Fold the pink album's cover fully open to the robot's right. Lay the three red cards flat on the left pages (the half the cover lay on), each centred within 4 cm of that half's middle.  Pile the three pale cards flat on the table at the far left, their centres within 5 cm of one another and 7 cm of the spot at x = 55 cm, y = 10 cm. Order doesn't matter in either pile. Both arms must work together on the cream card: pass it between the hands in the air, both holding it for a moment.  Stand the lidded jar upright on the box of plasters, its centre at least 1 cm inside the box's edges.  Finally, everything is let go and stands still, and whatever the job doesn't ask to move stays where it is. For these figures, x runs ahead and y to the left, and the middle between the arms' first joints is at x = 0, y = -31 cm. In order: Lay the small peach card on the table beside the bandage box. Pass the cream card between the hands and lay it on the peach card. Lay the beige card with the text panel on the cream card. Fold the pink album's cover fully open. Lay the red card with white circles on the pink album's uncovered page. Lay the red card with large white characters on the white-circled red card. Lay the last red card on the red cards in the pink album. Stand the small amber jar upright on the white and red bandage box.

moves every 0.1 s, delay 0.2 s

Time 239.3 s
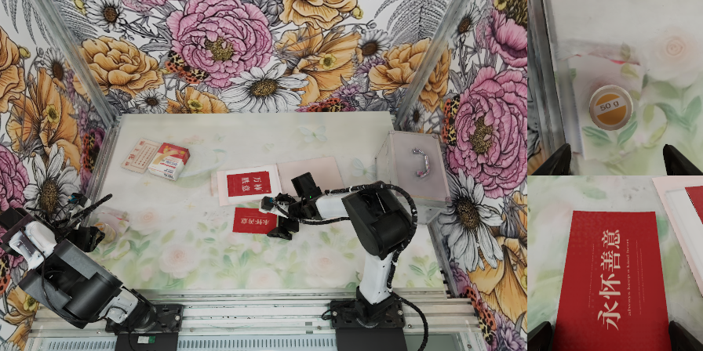C557 R503742360429570505507501600095 L374717343509587548598499483070

R502506497 L499502499
R502506497 L500502499
R502506497 L501502499
R502506497 L501502499
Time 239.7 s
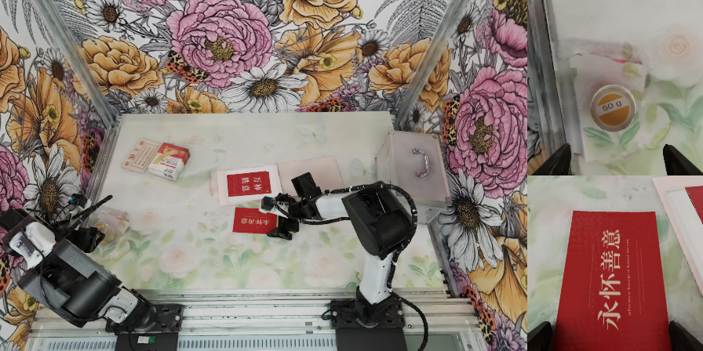C557 R503742360429570505507501600095 L374718343509587548598500482070

R502506497 L501502499
R502506497
R502506497
R502506497
R502506497
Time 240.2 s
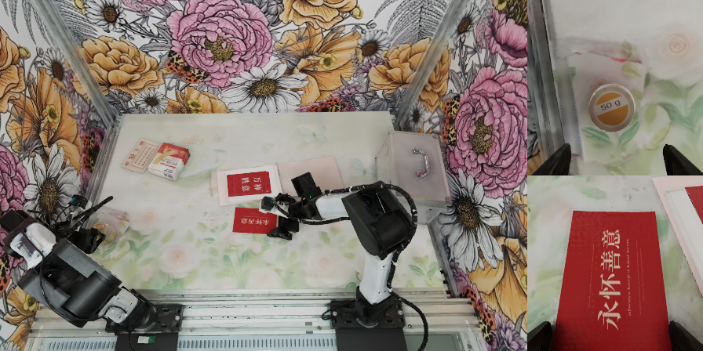C557 R503742360429570505507501600095 L374719342509587548598499482070

R502506497498500498500 L499512505
R502506497497500498500 L498524511
R502506497497500498495 L499532516
R502506497497500498495 L498534520
R503506498497500498494 L497530522
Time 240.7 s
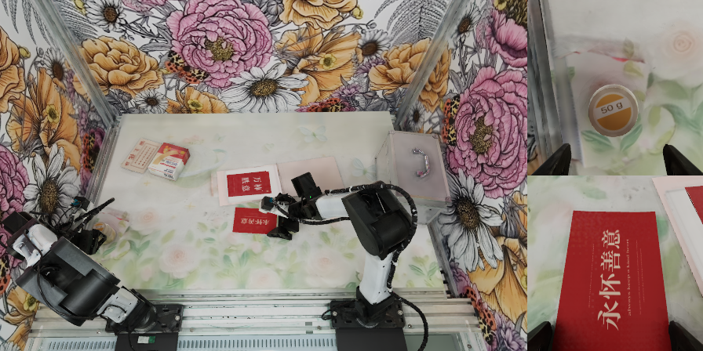C557 R503742360429570505507501600094 L374723343510587548598499482070

R503506499497501498494 L495529523501497502500
R503506500497501498494 L494519516501497503495
R503507500497501498494 L494510510500496503495
R503507500497501498507 L493503505500496503494
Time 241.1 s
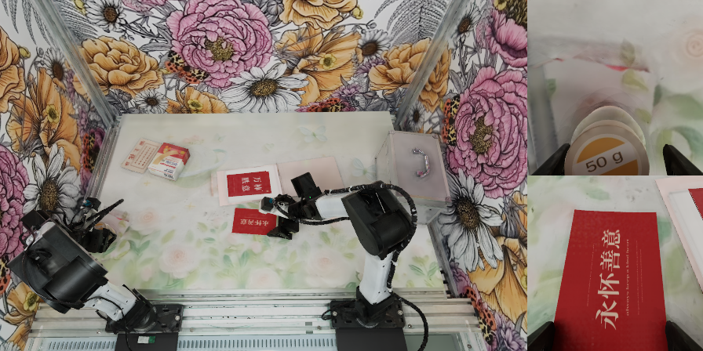C557 R503742360428570504506501600090 L376733349512587548598498480069

R504507501497502498500 L494501503499497502494
R503500502499501498500 L497502501498498501494
R501493504501499499500 L498503500498498501494
R501482504 L498503500498498501494
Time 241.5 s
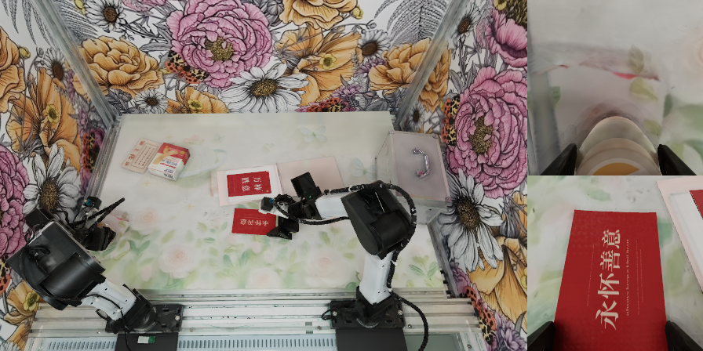C557 R503742360428569503505501600090 L374734350510586550598500482060

R501471504 L498502500498499500494
R501457505 L499502499499499500494
R499443508504501502500 L500502499499500500494
R496443512506501504500 L500501500499500500494
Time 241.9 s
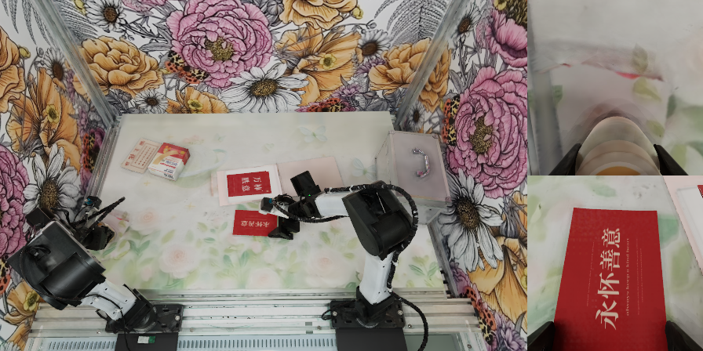C557 R504741358431572499504505600090 L374735351508587549599500483052

R492445526507499505500 L500501500499500500495
R490451537506497505500 L500501500499500500495
R491460536506497505500 L500501499499500500507
R492475538504496505500
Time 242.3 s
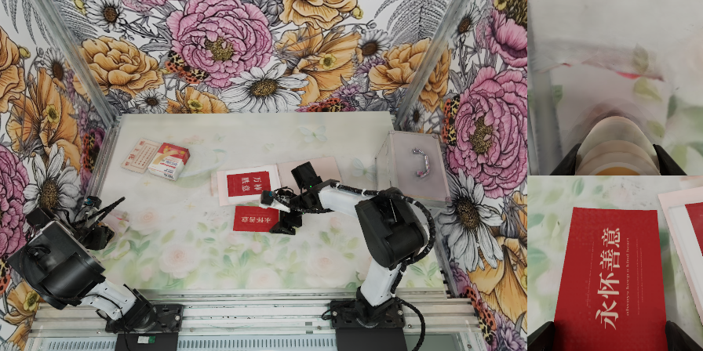C557 R504730359432573499503505600090 L374735351508587549599500484051

R494488538502494505500
R492491544502493505500
R490488549504493507500 L500493499
R490484549505492507500 L500484499
